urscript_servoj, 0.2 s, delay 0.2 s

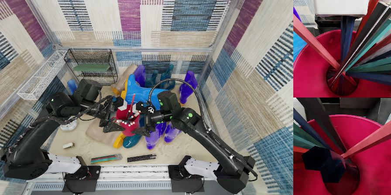R joints 44 63 76 -44 -42 -22, 142 -19 364, 0 92 -38, 100 0 -1, 93. L joints -46 77 105 -75 34 30, 143 28 389, -1 -80 -60, -100 -1 2, 90. Camera -133 -68 868, 64 -1 -77, -1 -100 1
servoj([0.7612, 1.0935, 1.3330, -0.7715, -0.7278, -0.3898]) # right
rq_move(0) # right
servoj([-0.8046, 1.3421, 1.8391, -1.3005, 0.5892, 0.5182]) # left
rq_move(8) # left

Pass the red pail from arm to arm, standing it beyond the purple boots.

servoj([0.7613, 1.0935, 1.3262, -0.7636, -0.7245, -0.3853]) # right
rq_move(19) # right
rq_move(35) # left
